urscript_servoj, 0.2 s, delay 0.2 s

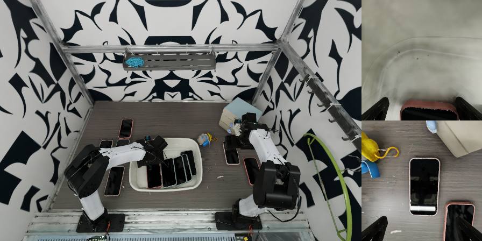R joints -8 86 66 -53 -4 -8, 321 -337 114, 28 3 -96, 2 -100 -3, 90. L joints -43 104 63 -39 -18 -52, 292 112 21, 32 13 -94, 22 -97 -6, 91. Camera -128 -42 885, 63 -1 -78, -2 -100 0
servoj([-0.1385, 1.5040, 1.1446, -0.9240, -0.0628, -0.1370]) # right
rq_move(2) # right
servoj([-0.7454, 1.8120, 1.0943, -0.6809, -0.3205, -0.9150]) # left
rq_move(0) # left

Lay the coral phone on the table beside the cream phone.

rq_move(0) # right
servoj([-0.7702, 1.7573, 1.0360, -0.7156, -0.2799, -0.9883]) # left
